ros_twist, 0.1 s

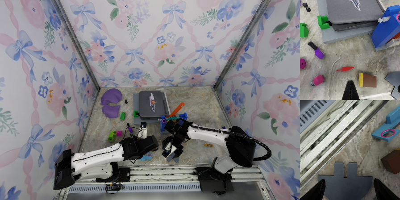R 114 -37 71, -32 35 -88, 71 70 2, 79. L 182 120 160, 69 -12 -71, -18 -98 -1, 0. Camera -116 85 900, 62 -1 -78, -1 -100 0

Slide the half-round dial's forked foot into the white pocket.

right_twist: {linear: {x: 0.006, y: 0.009, z: 0.002}, angular: {x: 0.00, y: 0.00, z: 0.00}}
right_gripper: {position: 0.080}
left_twist: {linear: {x: 0.000, y: 0.000, z: 0.000}, angular: {x: 0.00, y: 0.00, z: 0.00}}
left_gripper: {position: 0.000}
